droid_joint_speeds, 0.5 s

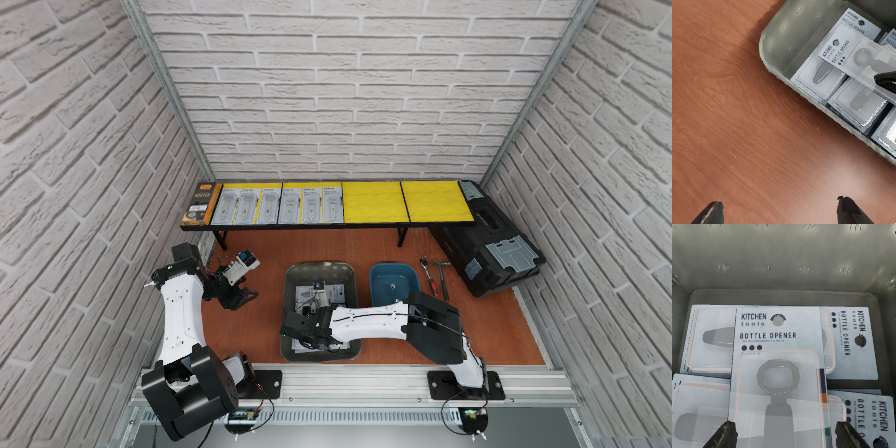R joints 78 122 85 -39 41 68, 202 100 55, 67 3 -74, 7 -100 3, 58. L joints 27 66 53 -68 35 72, 222 309 162, 37 -45 -81, -76 -65 2, 59. Camera -124 61 886, 63 -1 -78, 0 -100 1

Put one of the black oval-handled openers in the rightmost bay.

[0.00, 0.03, -0.01, 0.04, 0.00, 0.00, 0.33, 0.00, 0.00, 0.00, 0.00, -0.01, 0.00, 0.33]
